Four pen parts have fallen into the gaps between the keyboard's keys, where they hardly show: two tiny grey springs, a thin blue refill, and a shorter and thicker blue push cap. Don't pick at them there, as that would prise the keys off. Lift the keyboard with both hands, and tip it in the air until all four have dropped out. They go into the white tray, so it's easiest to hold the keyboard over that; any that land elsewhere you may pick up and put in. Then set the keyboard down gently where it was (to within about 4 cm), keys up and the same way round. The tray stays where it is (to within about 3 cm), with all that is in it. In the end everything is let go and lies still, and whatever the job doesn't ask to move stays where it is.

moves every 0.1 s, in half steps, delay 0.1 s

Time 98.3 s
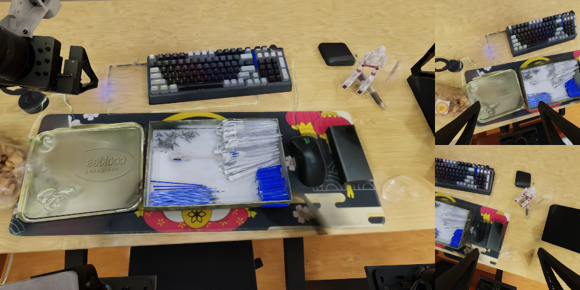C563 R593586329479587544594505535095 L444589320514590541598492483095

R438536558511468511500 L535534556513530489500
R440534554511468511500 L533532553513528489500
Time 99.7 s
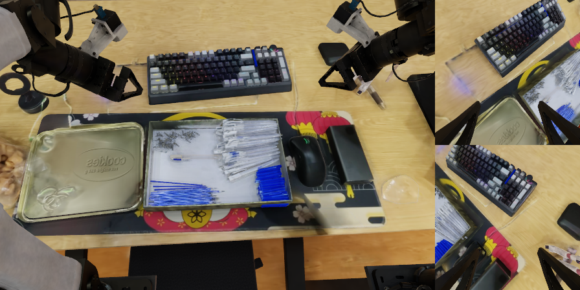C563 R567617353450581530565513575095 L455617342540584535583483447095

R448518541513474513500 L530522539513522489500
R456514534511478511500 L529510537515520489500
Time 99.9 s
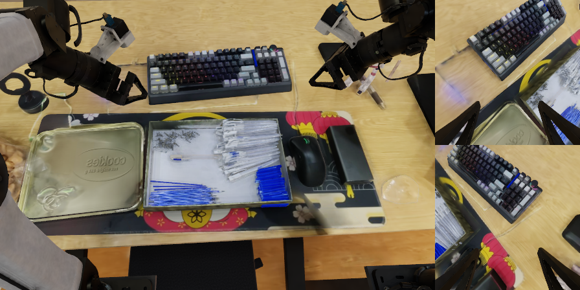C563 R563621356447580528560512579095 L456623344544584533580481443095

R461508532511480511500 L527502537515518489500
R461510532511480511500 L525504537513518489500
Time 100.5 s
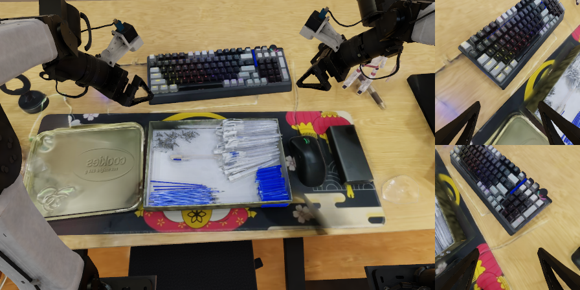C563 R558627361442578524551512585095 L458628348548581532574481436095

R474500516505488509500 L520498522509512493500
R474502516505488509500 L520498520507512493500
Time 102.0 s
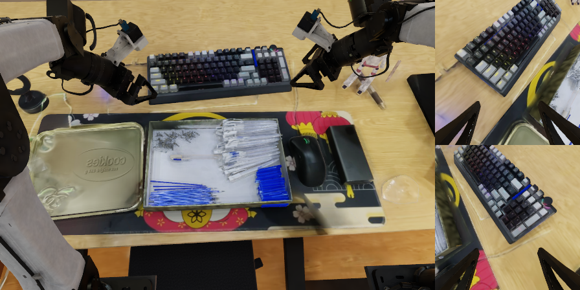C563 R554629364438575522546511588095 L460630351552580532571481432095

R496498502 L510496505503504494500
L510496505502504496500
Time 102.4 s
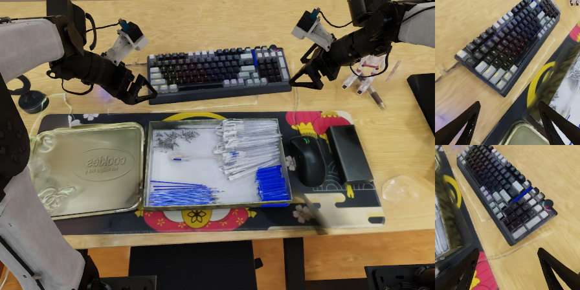C563 R554629364437574522545511589095 L460630352552579532570481431095

L508496505
L508496505
L508496505
L508496505
L506498503
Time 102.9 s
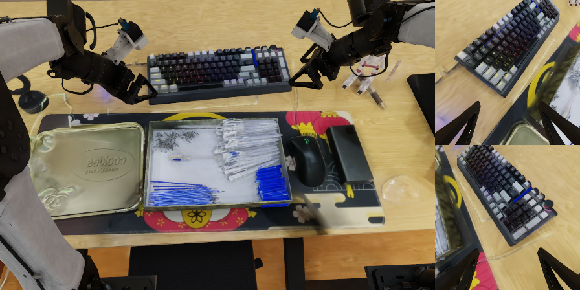C563 R554629364437574522545511589095 L460629352553579532570482431095

L504498500
hold
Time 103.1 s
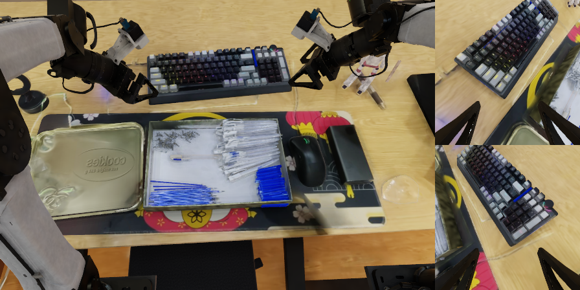C563 R554629364437574522545511589095 L461629352553578532569481430095

hold
R497514508502500500500 L504512504502500498500
R497528514506500501500 L503524510504500496500
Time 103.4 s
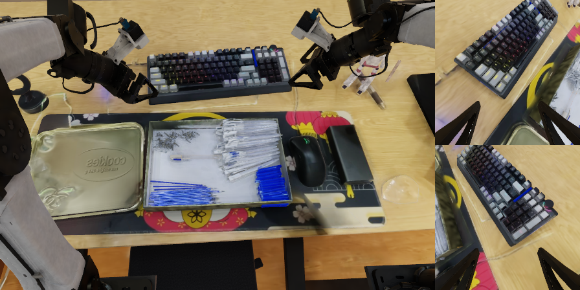C563 R554629364437574522545511589095 L461629352553578532569481430095

R497550512 L505542509
R498564504 L506560501
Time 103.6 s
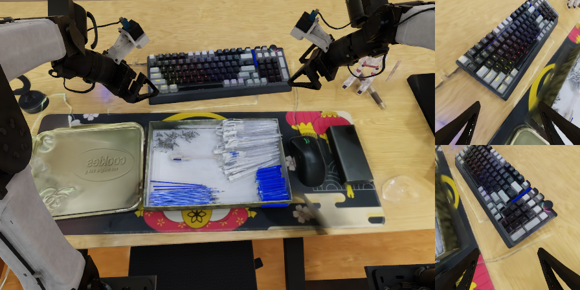C563 R553631366437574524545510589095 L461630354554577534569483430095

R499570492496500500500 L505566492
R499568488494500499500 L505560490496498500500
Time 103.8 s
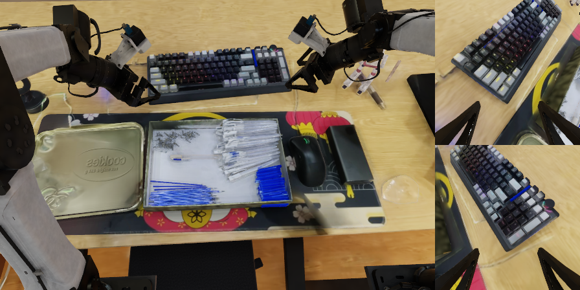C563 R553635366436573524544509589095 L461635354554577533569482430095

R501556486490500497500 L503548490492496499500
R502550482488502497500 L503542488490496499500
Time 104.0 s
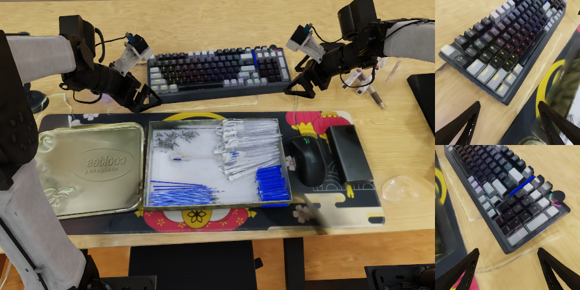C563 R553640366437574523545510589095 L462639353554577532568481430095

R502542480486502495500 L501538486488494501500
R502536478486504495500 L502536482486494501500
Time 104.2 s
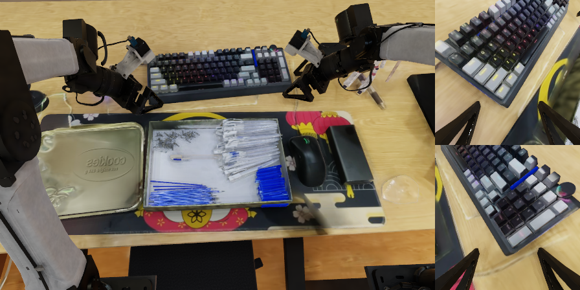C563 R553643365437575522545512589095 L462641353555578532568481430095

R496530478488504495500 L506530480486494503500
R493534473487504493500 L510528481488494503500
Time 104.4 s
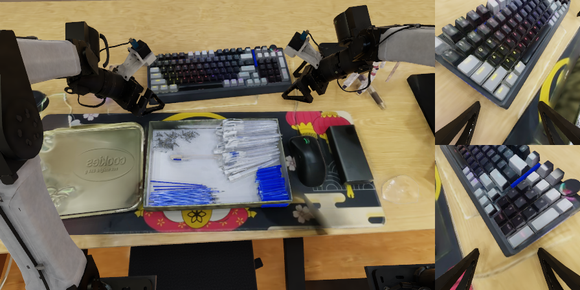C563 R553644365437575521544512589095 L462642353555578531568479430095

R485530470486502497500 L518524480488496501500
R479526468486498499500 L524520478488500499500
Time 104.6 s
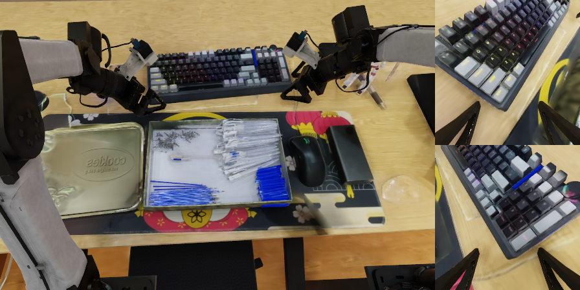C563 R551644365437575521544512589095 L464642353555578531568479430095

R464518460487492505500 L537512475489506491500
R448510453487486513500 L551506473491510485500
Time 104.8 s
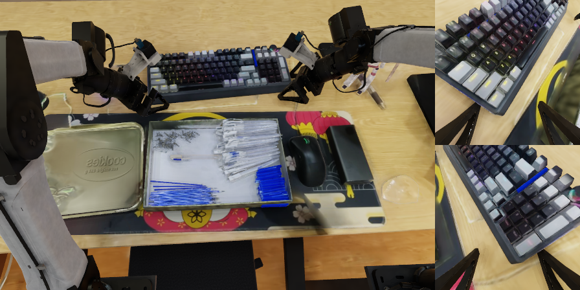C563 R550644364436574521543512589095 L465642353555578530568479429095

R417480446493474525500 L577480473499520474500
R383452438498462538500 L605454474508530463500
R371414445504456545500 L616424483512536457500
R356376450509450553500 L626392490519542450500
R358360452508446557500 L623374492519546446500
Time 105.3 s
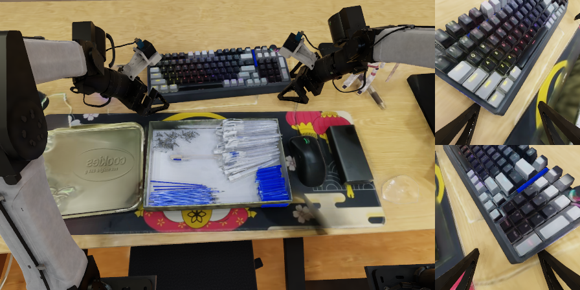C563 R550643364437575520543513589095 L465642353555578530568479430095

R360348454510442563500 L621364494522552440500
R361344458517440570500 L617362497530556435500
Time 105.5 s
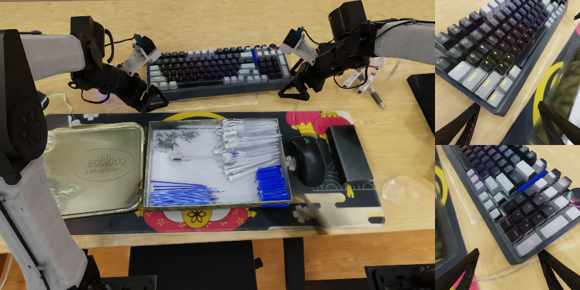C563 R550640365437575519543514589095 L465639353556578528567477429095

R363346459523436577500 L612366501539556429500
R363350459530438579500 L608376505551554433500
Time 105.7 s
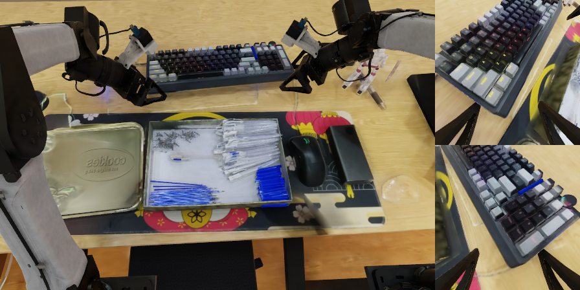C563 R550637367434573518541514590095 L465634355560575527563476427095

R365352463539440578500 L606380508561550436500
R362350470553448574500 L605382518572542445500
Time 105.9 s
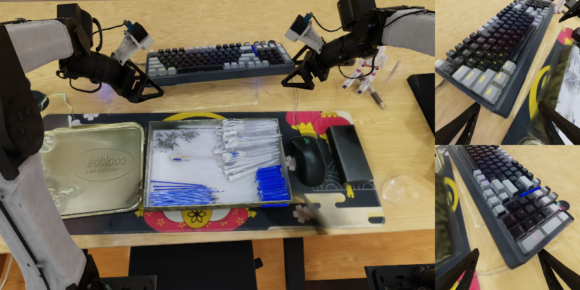C563 R550634369430569519539515591095 L464632356565571529560476423095

R362348474563454571500 L602382526581536452500
R358342470576466564491 L604380530595522469491
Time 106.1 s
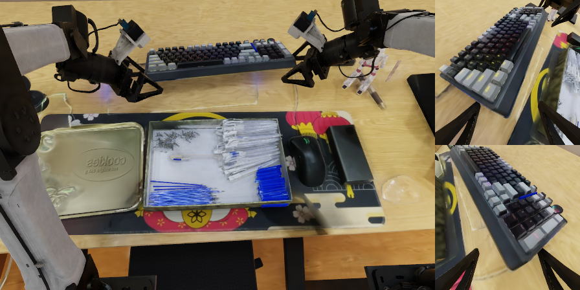C563 R550635371427564523538511592095 L464632357568565533558479421095

R355326478591480557491 L605362536610510481491
R354330476592492545490 L607360535607498490490
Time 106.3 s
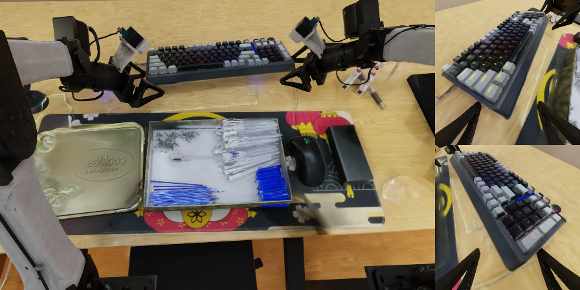C563 R550636372425558532542505590089 L464634358567561543561487422089

R352338475587500535494 L611366533599488498494
R350350475578506528492 L616374529586480500493
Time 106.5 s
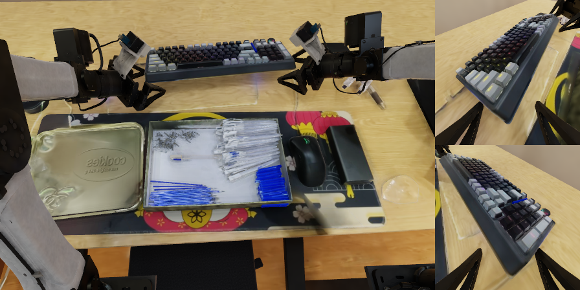C563 R549636373429553546551494586084 L465635360560556557569501427084

R348360473568508525495 L618380528574478499495
R346358471566504527493 L622374528571484497492
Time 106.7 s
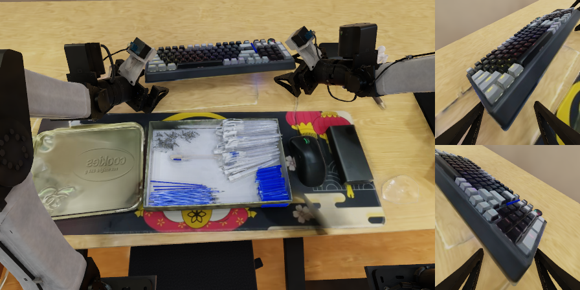C563 R548638374438550560561484577080 L466636361546554570578513439081

R342354469566498529494 L626368526571492495494
R346354467565490534491 L622368522572500485491
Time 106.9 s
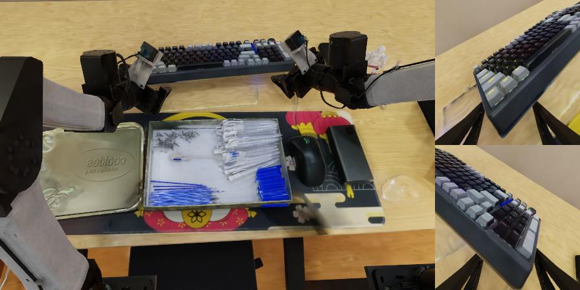C563 R547639375448548571570476567076 L466637362532553579585522452077

R351358465560484542493 L623370516570508479493
R378382474552488541492 L595394515561506476491
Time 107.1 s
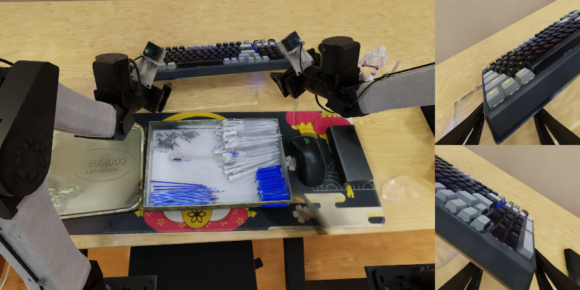C563 R546637376457543579577471557071 L466636364520547586589528464072

R407406483542494538494 L569418513549502475494
R444428493532496523500 L537438510536500485500
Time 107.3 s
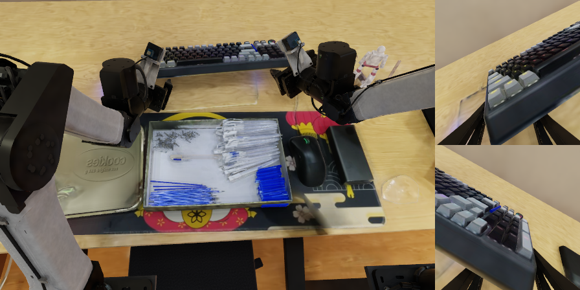C563 R546637377462537585582471550066 L466635365514541590592529473067

R482450502523500508504 L505458511522496498500
R501452510520500496510 L485456513517498510509
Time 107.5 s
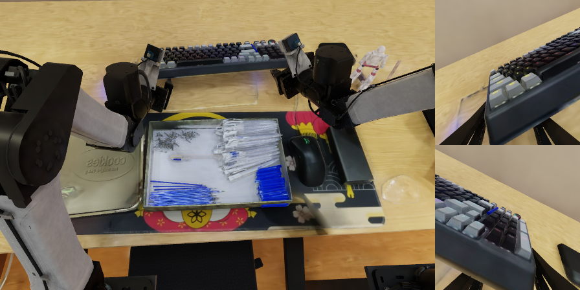C563 R546636378464534587584471546065 L466635366512538592593528477066

R522454520521502488508 L466456515516496518510
R524450522524494478505 L466456517517504532507
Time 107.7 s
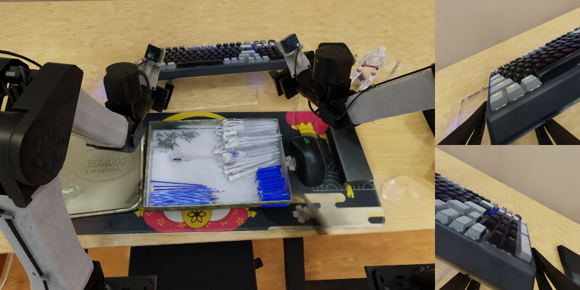C563 R546637378464534587582468547072 L466635366512538592592530476071

R520444524527486468500 L470452519516512540500
R512436523535470449500 L476444522520528560500
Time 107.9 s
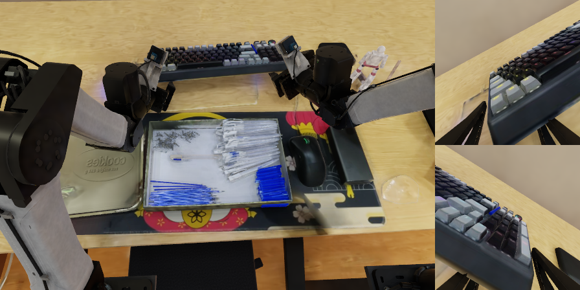C563 R546637377462535586578462550075 L466636366513538591589537472075

R506426525543458434500 L482436524523540577500
R499412526552448425500 L487422527532550587500
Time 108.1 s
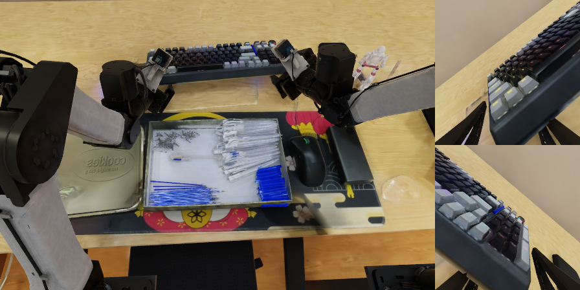C563 R546638377458536583567451556076 L466636366518540590579548462075

R495402526558442421500 L491410527537554592500
R490396521561444430489 L497402526544554585490
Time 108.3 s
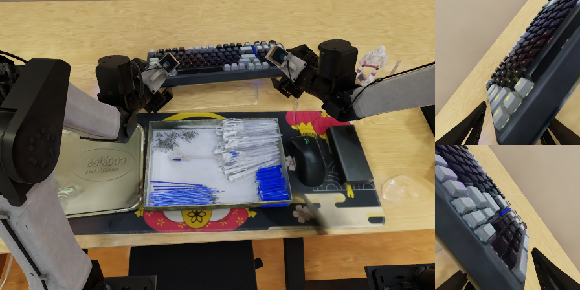C563 R545637378451539578547436561076 L466636367524542587562563452075

R486396517562446438489 L502402524547552577490
R489404511561456450474 L502412518550544565474
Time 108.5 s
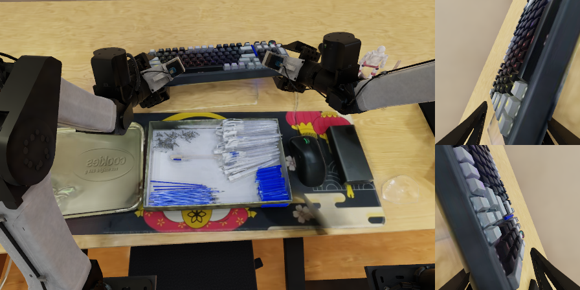C563 R544635379445539574524423559069 L468633368531542585540576448069

R493416507560462460480 L499422514551536555479
R500428504555478475470 L493434509548520539470
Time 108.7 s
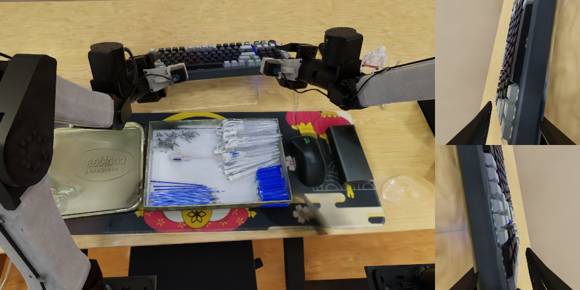C563 R542633379440539570507415553051 L469631369537541583521584450052

R504436502549490489480 L489442507546508525480
R507460495538498498470 L488466499537500514470
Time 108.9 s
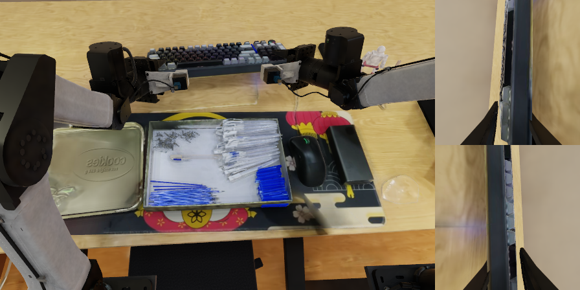C563 R542633378438538568496411546032 L470630369539539583509588454033

R507484489528500501480 L489490493527498507479
R505500488516500502489 L489504493518496504490
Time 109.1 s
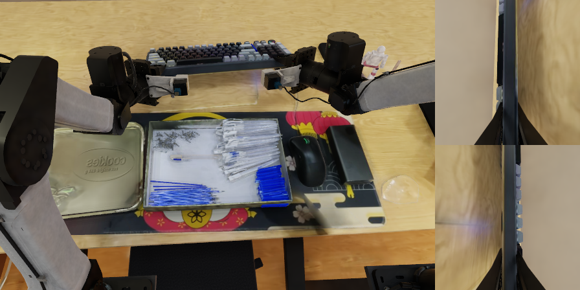C563 R542633377437535569494409541019 L470631367540537584506590458018

R506518484506500499489 L489520489508496503490
R505516486502502498489 L489518491504496502490
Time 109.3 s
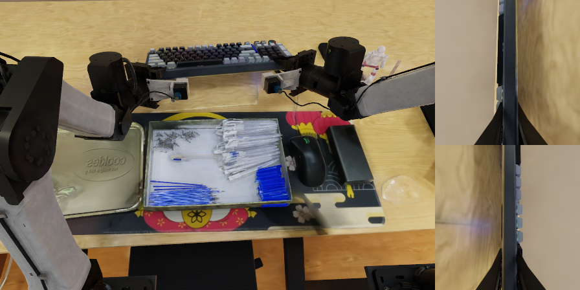C563 R542634377437533570495408539019 L470632367540534585506592461018

R507512489 L489514493
R509512491 L489514493
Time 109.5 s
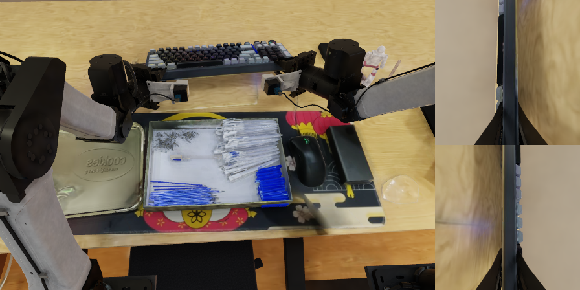C563 R542634376437532570495407537019 L470632367540533586505592462018

R511512491 L489512493
R509512491 L489514493
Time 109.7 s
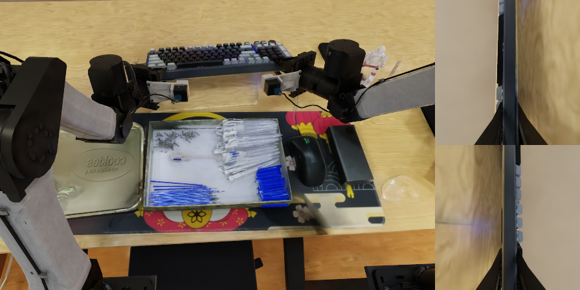C563 R542634376436532570495407537019 L470632367540533586505592462018

R511510491 L489512493
R511512491 L489512493
R511510491 L489512493
R509510491 L489512493
R509512491 L489512493
R509510491 L489512493
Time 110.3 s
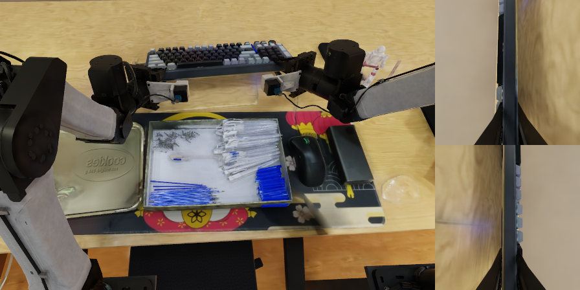C563 R542635376436532570495407537019 L470632367540532586505593463018

R511510493 L490512495
R511510493 L490510495
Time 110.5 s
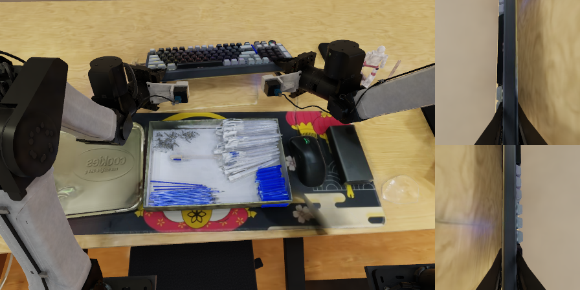C563 R542635376436532570494407537019 L470633367540532586505593463018

R511510495 L490510495496496502490
R511508495 L490510495496496502490
